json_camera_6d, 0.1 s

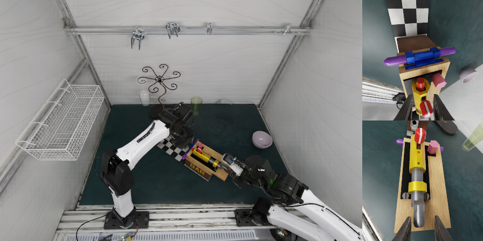R 215 214 728, -46 -1 89, 60 -75 30, 30. L 37 118 791, 38 51 77, 55 -79 25, 26. Camera 887, 1 -65 -76
{"right": {"position": [0.215, 0.214, 0.728], "rotation": [-0.658, -0.666, -0.351, 0.597, -0.745, 0.297], "gripper": 0.030}, "left": {"position": [0.037, 0.118, 0.791], "rotation": [-0.742, -0.334, 0.582, 0.554, -0.794, 0.251], "gripper": 0.026}}

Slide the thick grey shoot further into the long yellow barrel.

{"right": {"position": [0.208, 0.220, 0.743], "rotation": [-0.671, -0.646, -0.364, 0.573, -0.763, 0.298], "gripper": 0.031}, "left": {"position": [0.037, 0.118, 0.791], "rotation": [-0.742, -0.334, 0.582, 0.554, -0.794, 0.251], "gripper": 0.027}}
